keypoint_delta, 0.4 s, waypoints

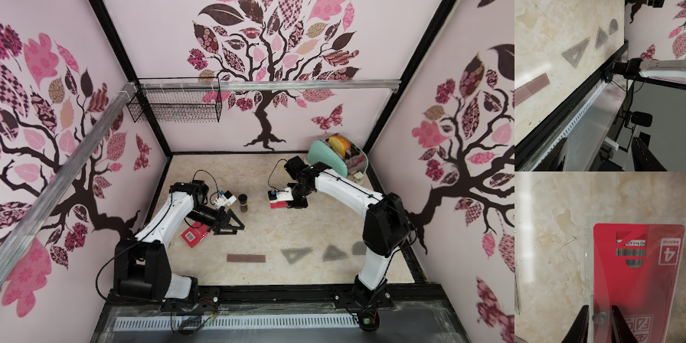R 129 747 451, -25 96 8, -10 -11 99, 20. L -75 670 308, 85 49 -19, 48 -87 -12, 56. Camera 881, 0 76 64, 100 1 0

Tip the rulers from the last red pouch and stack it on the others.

R493481432492497495470495475 L500500500498504501503496500
